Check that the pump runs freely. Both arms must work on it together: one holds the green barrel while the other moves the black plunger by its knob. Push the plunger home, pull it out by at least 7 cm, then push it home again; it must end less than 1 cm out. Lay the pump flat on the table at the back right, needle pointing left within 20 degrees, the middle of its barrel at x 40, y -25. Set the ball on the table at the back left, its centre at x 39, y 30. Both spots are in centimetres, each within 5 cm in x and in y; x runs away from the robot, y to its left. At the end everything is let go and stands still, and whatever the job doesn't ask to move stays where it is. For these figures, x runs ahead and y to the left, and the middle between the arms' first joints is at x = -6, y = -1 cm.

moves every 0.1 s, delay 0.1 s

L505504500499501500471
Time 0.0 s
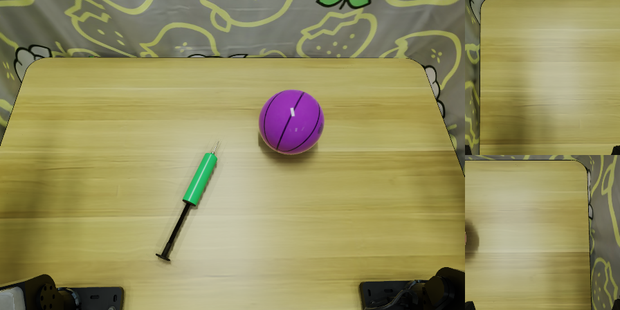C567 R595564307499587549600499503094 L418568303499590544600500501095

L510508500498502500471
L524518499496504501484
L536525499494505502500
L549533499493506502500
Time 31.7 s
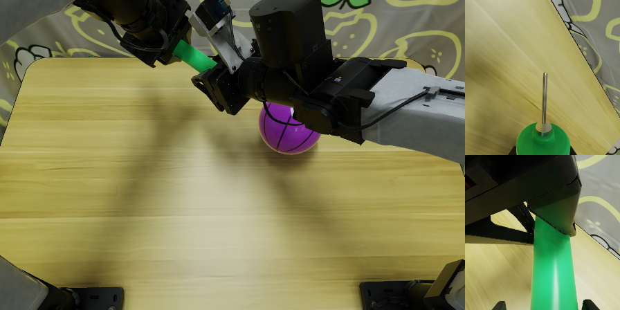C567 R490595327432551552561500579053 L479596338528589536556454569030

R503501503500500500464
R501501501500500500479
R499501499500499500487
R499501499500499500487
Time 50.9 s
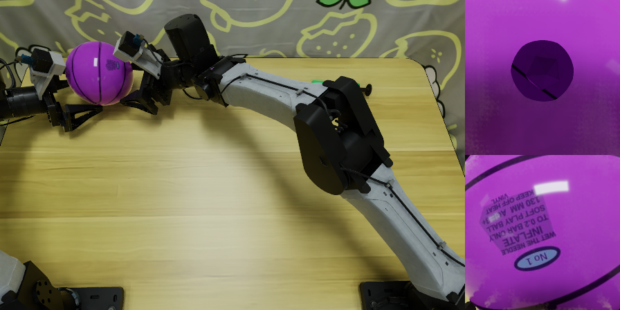C567 R443628344407536507507499600094 L424633342579539548551502414094

R497523499498503497500 L503510495497500497500
R497523498498503497500 L503509495497500497500
R497520498498503498500 L503507495497500497500
R497512498 L503504495498500498500
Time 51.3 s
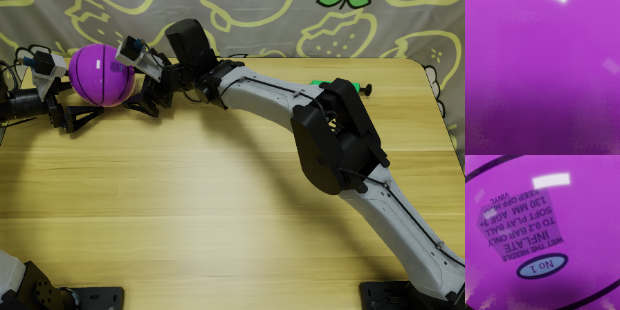C567 R443633344408538507508500600094 L425634341580538547551501414094

R499504500 L501503496
R501501502 L501503497
R503501503
R503502502
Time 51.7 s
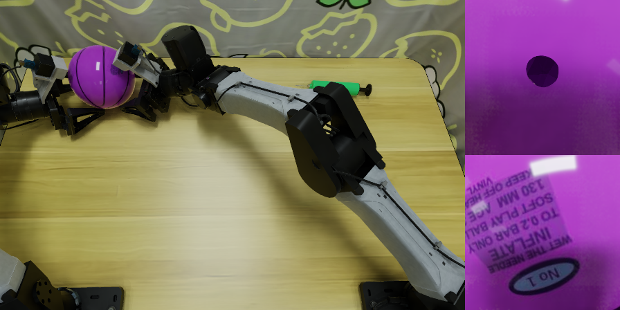C567 R442633344408538508509500600094 L425635341580537547550500414094

R503503502
R503502502
R502500502
R502500502
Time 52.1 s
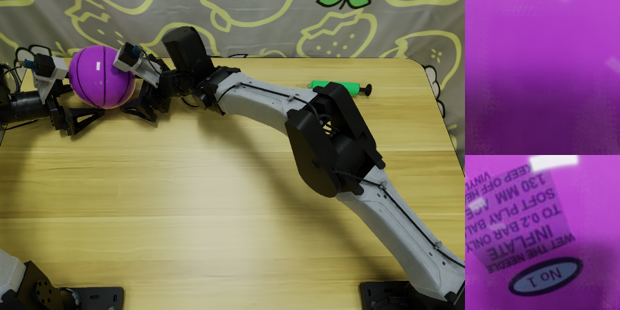C567 R442634343408538508509501600094 L425635341580537547550500414094

R502500502
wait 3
R501501499 L499501499
R502502499 L498502499
R505503499 L495504497
R506501500 L493506496
R509497501 L490507494500498500500
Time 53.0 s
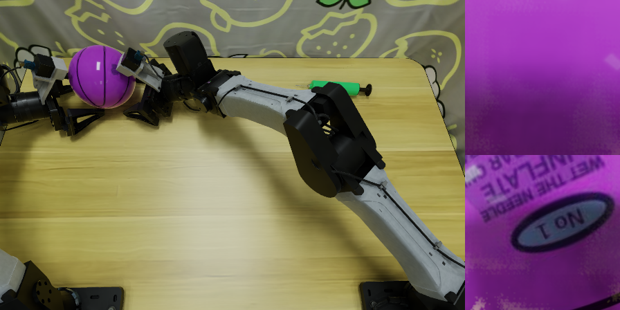C567 R443637342409540508509502600094 L425635340580537547551499414094

R513494502502501501500 L489505494501497501500
R518494500500502500500 L490503491501493501500
R520495500500503499500 L491500490502490501500
R521493499500504499500 L490495490502487503500
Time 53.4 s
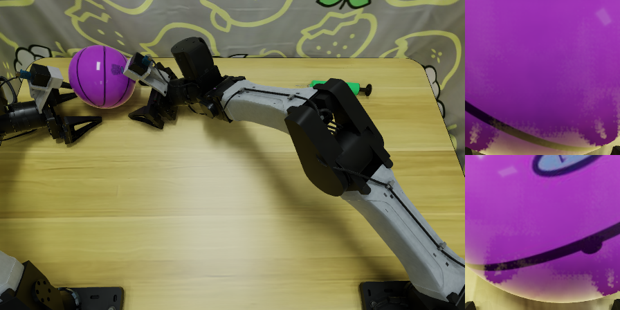C567 R446638342408538509510501599094 L422638337579536550554498416094

R521492499500505499500 L489493489500484502500
R521483498500506499500 L487484492499484503500
R520473499500506499500 L487475495500485503500
R519456498500507500500 L486459499501487503500
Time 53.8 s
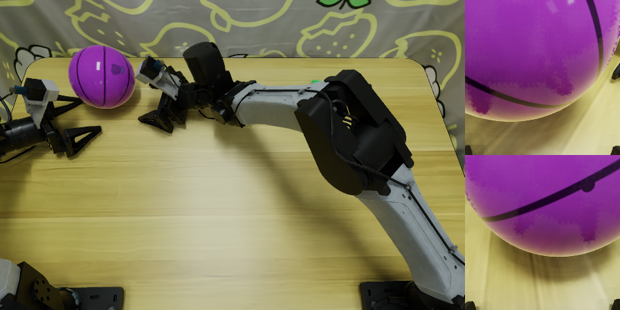C567 R452638339409539512513502599094 L422637330573536558564495423094

R518438499501507501500 L487445502504489505500
R515426500503506503500 L488439504505491505500
R512420502505506504500 L490442501504493504500
R509434502504505504500 L493460499501494502500
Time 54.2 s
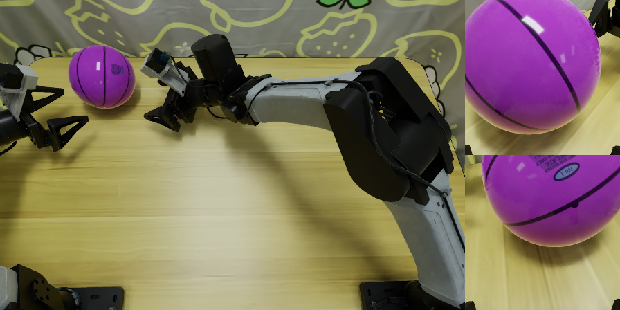C567 R458628337410541516519503598094 L420623329566536566571498430094

R509454501502504502500 L495473498499495502500
R507475501 L496483500499496502500
R505486501 L496487502501498503500
R504486501 L495488503502498504500
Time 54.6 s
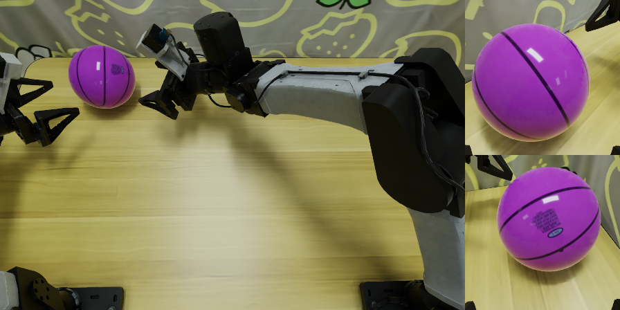C567 R460617337410539520522501598094 L419617327564537567574495433094

R503483502 L495489504503498504500
R502482502 L495488505504499505500
R502481502 L495487505505499505500
R502481502 L495488505505499505500
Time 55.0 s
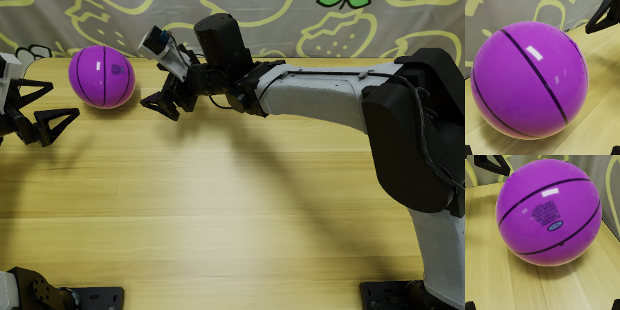C567 R460618337411540520523502597094 L419617327564538567574494433094

R501482502 L496490504504499504500
R500488501 L496494504503500502500
R500497500 L497497503
R499504500 L498498503
